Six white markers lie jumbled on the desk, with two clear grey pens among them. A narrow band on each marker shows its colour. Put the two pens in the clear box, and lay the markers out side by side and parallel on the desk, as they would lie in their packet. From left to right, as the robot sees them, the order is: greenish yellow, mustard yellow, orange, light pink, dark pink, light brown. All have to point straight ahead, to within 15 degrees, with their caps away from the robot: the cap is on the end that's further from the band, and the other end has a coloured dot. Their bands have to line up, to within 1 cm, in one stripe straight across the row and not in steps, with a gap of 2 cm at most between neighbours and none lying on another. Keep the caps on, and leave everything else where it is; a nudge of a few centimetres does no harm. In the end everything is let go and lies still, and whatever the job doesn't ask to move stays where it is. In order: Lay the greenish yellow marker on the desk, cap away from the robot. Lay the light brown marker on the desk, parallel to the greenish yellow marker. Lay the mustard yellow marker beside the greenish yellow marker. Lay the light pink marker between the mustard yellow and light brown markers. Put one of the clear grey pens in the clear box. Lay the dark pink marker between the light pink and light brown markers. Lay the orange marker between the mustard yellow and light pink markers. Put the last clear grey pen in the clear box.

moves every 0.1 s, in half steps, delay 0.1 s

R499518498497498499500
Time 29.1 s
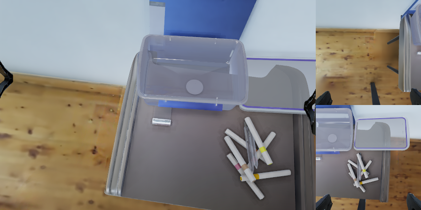C570 R569600283504589545600499492093 L433599297506589546599499489093

R499536496497494499500
R497574491494486496500
R495596487493478492500
R491608488494472489468
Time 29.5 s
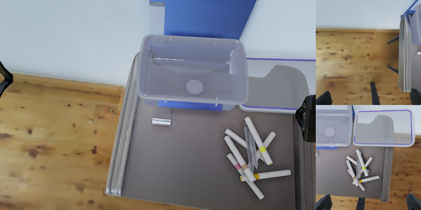C570 R568610281503592539600499495093 L433599297506589546599499489093

R494610494497470486468
R497612499499468485460
R498612501500466483468
R499608504500466483479
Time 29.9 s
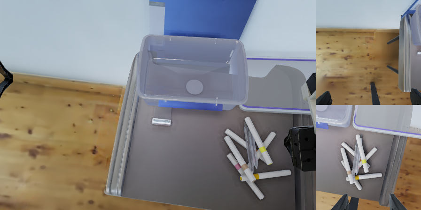C570 R566631276500595531600497509044 L433599297506589546599499489093

R500606506502466482495
R502590510505474485500
R505574513508480487500
R505544519509488490500
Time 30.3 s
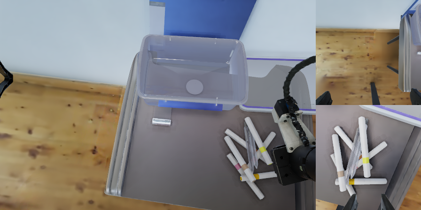C570 R565651274501596527597493523031 L433599297506589546599499489093

R505524519510492492500
R504508516507496495500
R503504508
R501502504
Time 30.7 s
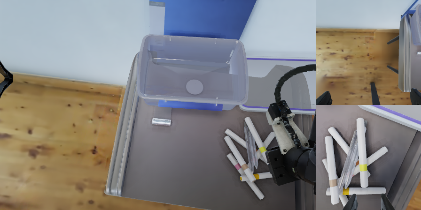C570 R566655276503595531596489525031 L433599297506589546599499489093

hold
R499504498
R499504496
R499504496
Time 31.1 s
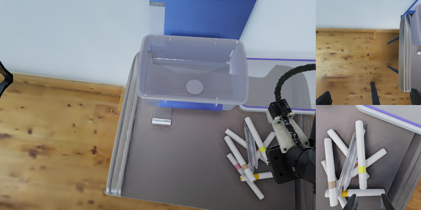C570 R566655277503595532596488526031 L433599297506589546599499489093

R499502496
R499502496
R499502496
R499502496
R499502496
hold
R499502496
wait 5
R500518500491498503500
R497538499482498504500
R497554497473498508500
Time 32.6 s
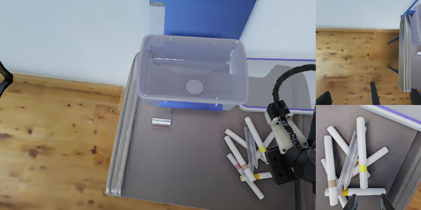C570 R566657276502596528596490527031 L433599297506589546599499489093

R498554501473498508500
R500544506479500506500
R503530514484500504500
R506512521494500502500
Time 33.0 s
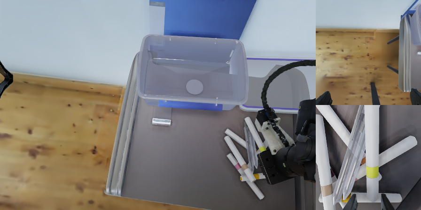C570 R565668272497600509596500529031 L433599297506589546599499489093

R506502523498500501500
R506496521502502499485
R505492519504502499485
R504490518504502499486
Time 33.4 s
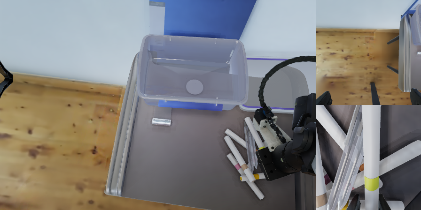C570 R565670273496600505596502529021 L433599297506589546599499489093

R506490517506500498494
R506490517506502498486
R505490515504502499488
R505492515504502501490
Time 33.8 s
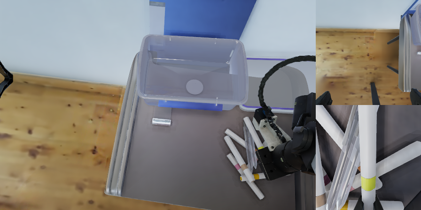C570 R565670274496600506596502529011 L433599297506589546599499489093

R504494511504502501490
R501500504500500500490
R500488500504500501490
R500474500510500498490
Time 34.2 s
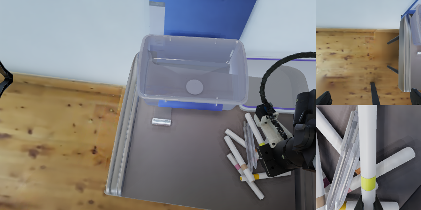C570 R565669275497600507596501529011 L433599297506589546599499489093

R501436502524500496490
R499400503535498491490
R497380499542500491490
R496380495540500492490
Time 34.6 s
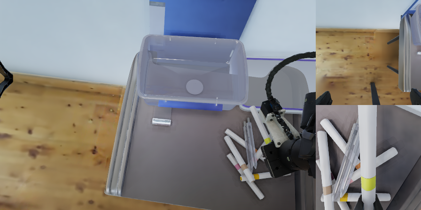C570 R566659277500598521596494529011 L433599297506589546599499489093

R472416489525504499490
R450450484513506506490
R403484473501514515490
R373496465494522519490
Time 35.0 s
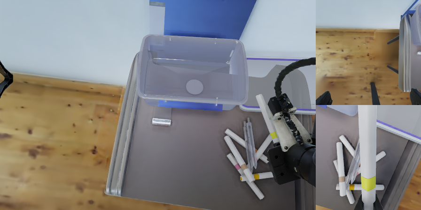C570 R561646276502594535595488527011 L433599297506589546599499489093

R353500460496532523490
R356504454494542525490
R363516456494550524490
R367528461493554522490
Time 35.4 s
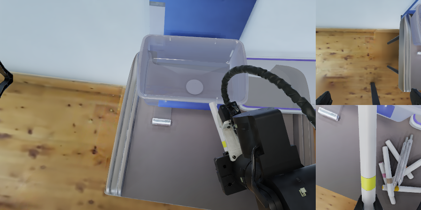C570 R534645271492594533596499527011 L433599297506589546599499489093

R365566468490556514490
R361594476491558512490
R372608487496556508490
R385606495501552508490
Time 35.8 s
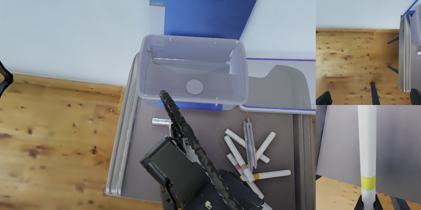C570 R510656262493597524599504512011 L433599297506589546599499489093

R422582507505542507490
R452560515506532506490
R476528522509522507490
R488510519510514505490
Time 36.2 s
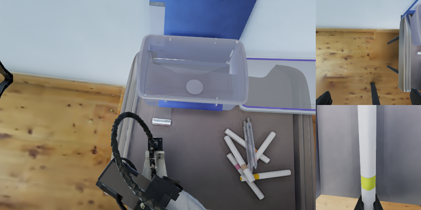C570 R498671259498598520600503496011 L433599297506589546599499489093

R497500516510508503490
R502500512508506499490
R506500511506504498490
R507502508506502498490
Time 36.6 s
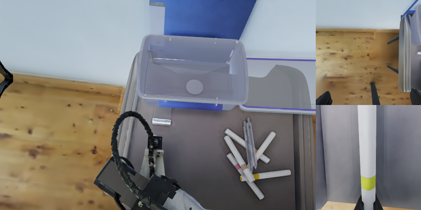C570 R496671261496597522599506492011 L433599297506589546599499489093

R506502506
R506502504
R507504502
R506504498
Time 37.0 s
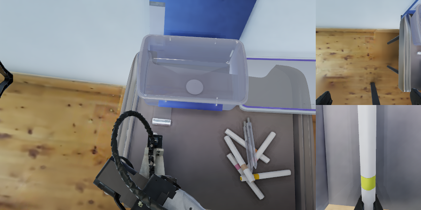C570 R496671262496597525599506491011 L433599297506589546599499489093

R505504496
R503502497
hold
hold
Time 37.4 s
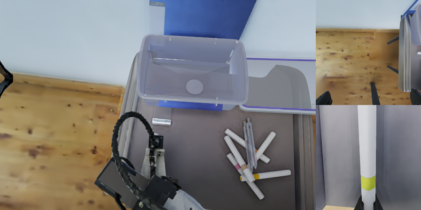C570 R497671262497597525599505491011 L433599297506589546599499489093

hold
R501500497496500499490
R501498497494500500490
R500498494485498501490
R497496492478498504490
R495494493478496504490
R491494493480494503490
R490494491484494504490
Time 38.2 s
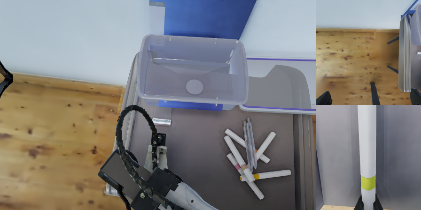C570 R498671262497598518599505490011 L433599297506589546599499489093

R491496493488496502490
R492494495492496503490
R491494499494496502490
R489494500495498504490
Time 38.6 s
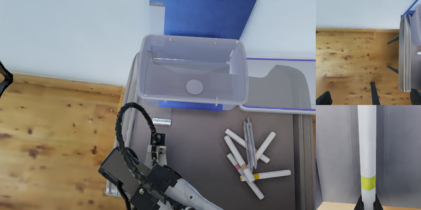C570 R498672261497599514600504491011 L433599297506589546599499489093

R492494501
R496498499
hold
hold
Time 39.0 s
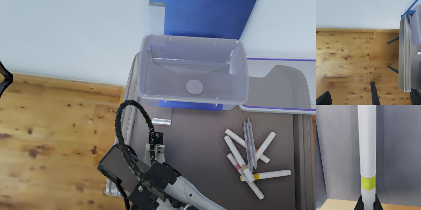C570 R497671261495599512600506492011 L433599297506589546599499489093

hold
hold
R501512502498500494490
R500526500495500491490
R502530499494500489490
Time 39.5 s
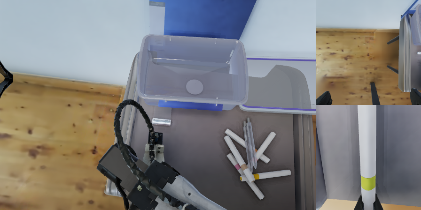C570 R496672261496599511600505492011 L433599297506589546599499489093

R504526499495500491490
R500512500
R502508499
R505508496
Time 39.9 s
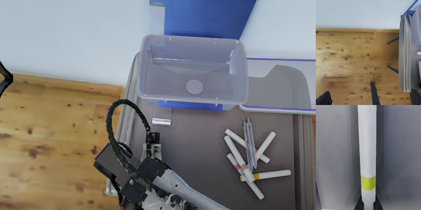C570 R496675261500600509600501492011 L433599297506589546599499489093

R505508496
R505508496
R504508494
R505506496499500498514
R505506496499500498509
R505492496503500501508
R501474497506500506500
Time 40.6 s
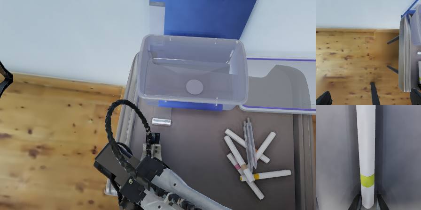C570 R496675261501600508600500492021 L433599297506589546599499489093

R521436499514496514500
R539398501522492520500
R583380506523482517505
R621386511522472509505
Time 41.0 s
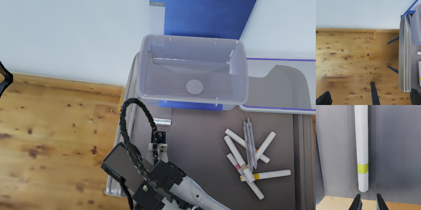C570 R499666261493599515599508494021 L433599297506589546599499489093

R657434505514462491508
R671472495504454477506
R668498488499446468500
R662504490498442467500
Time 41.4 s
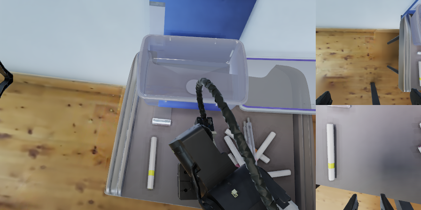C570 R524654266492597523600507502030 L433599297506589546599499489093

R646500492502440470500
R633498496503440473500
R589496498506448481500
R552498498505456485500
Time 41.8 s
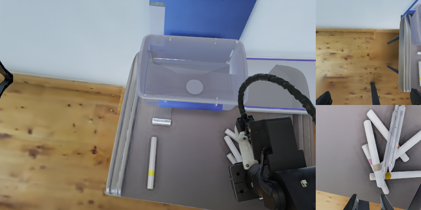C570 R550655266503598521598493519030 L433599297506589546599499489093

R515496499505466492500
R501494502506478498500
R497494503506488500500
R497494503507492502500
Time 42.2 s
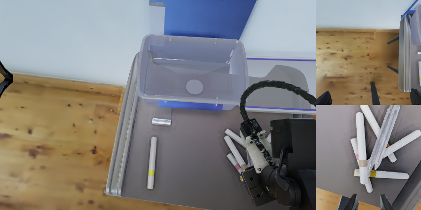C570 R554655265505598521594488533030 L433599297506589546599499489093

R497494503507496502500
R497494503507498502500
R497496503505498502500
R497498503
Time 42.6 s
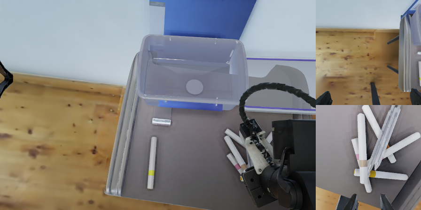C570 R554655265504597522593488535030 L433599297506589546599499489093

hold
hold
hold
hold
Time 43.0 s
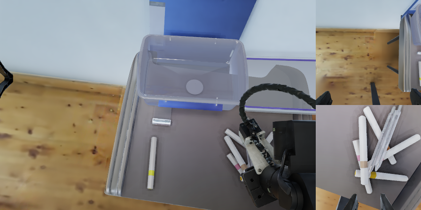C570 R554655266503597523593488536030 L433599297506589546599499489093

R500518500487502500500
R498536501475504501500
R499552503462504501500
R498556505458506500500
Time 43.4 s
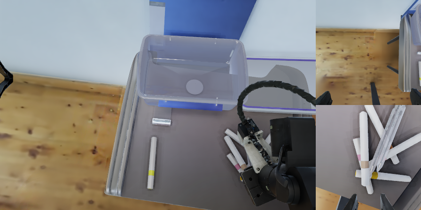C570 R554658265503599515593491536030 L433599297506589546599499489093

R498540511468506501500
R499526515478506499500
R500514513487504498500
R499510509489504500500
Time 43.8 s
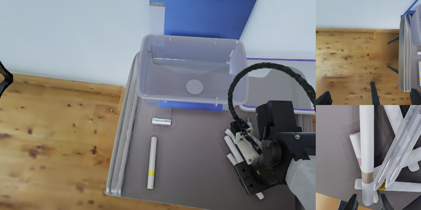C570 R554667265503600496593499536030 L433599297506589546599499489093

R499504504493502498500
R499502503494502500500
hold
hold
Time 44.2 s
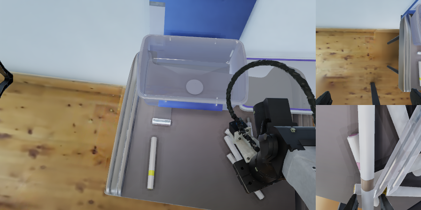C570 R554669265503600492593500536030 L433599297506589546599499489093

R499496503497502499486
R499496504497502499486
R501496502497502499486
R499498498496502499493
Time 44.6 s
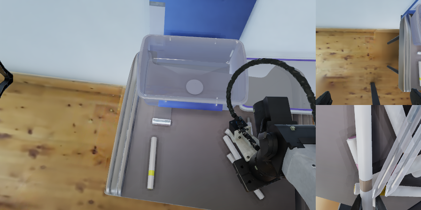C570 R554668266502600492594500535017 L433599297506589546599499489093

R500498494496502499484
R500500494497500499485
R500500494497500499486
R500500494
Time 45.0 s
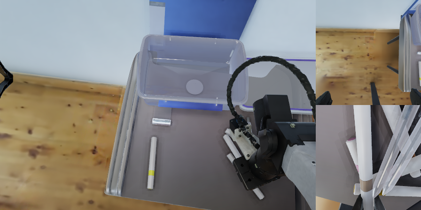C570 R554668266502600492594501534015 L433599297506589546599499489093

R500500494
R498488494506500500490
R499478496513500500490
R471456491535514509490
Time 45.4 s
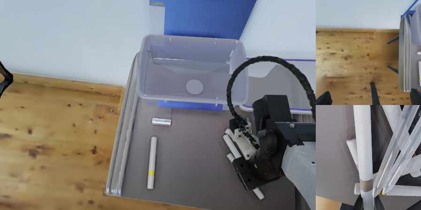C570 R554668266503600492594500534014 L433599297506589546599499489093

R447442487554528519490
R399468479557550528490
R367500480554568538490
R369544484532570531490
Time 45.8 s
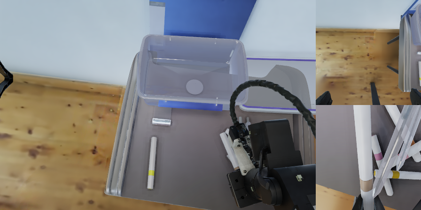C570 R544660261497599516597499525014 L433599297506589546599499489093

R393560498518574521490
R439544524512566510490
R469534537510552503490
R491514539512536504490
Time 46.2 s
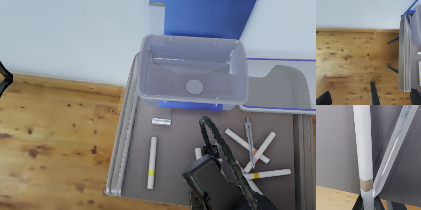C570 R527670255495598518600504504014 L433599297506589546599499489093

R494500536517520505490
R494494530517512505490
R495496527514508503490
R496496523512504504490
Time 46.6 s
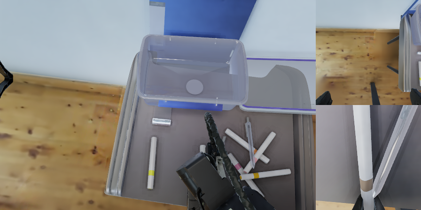C570 R527671256497598519600504493014 L433599297506589546599499489093

R497496522511502502490
R498496518509502501490
R500498511507502502490
R500500506
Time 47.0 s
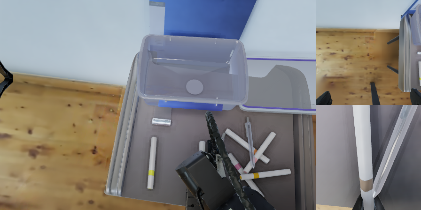C570 R526671259496597523599506492014 L433599297506589546599499489093

hold
hold
hold
hold
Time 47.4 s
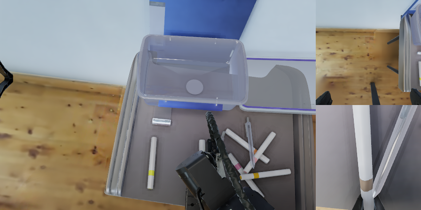C570 R526671259496597525599506492014 L433599297506589546599499489093

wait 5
R501512497492502495490
R503522497486506490490
R504526499483506489490
R499516504487506492490
R492500513497504497490
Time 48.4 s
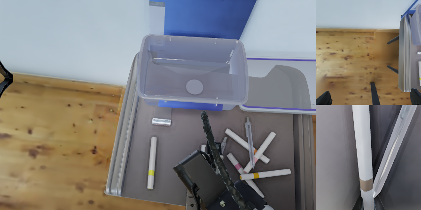C570 R528675257502599517599500489014 L433599297506589546599499489093

R491496512
R495496508
R494496506
R494496506
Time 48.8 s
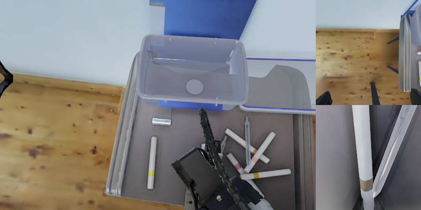C570 R528675258502599516599500488014 L433599297506589546599499489093

R494496506
R496496506500500500514
R498494505500500500507
R499482503508502505505
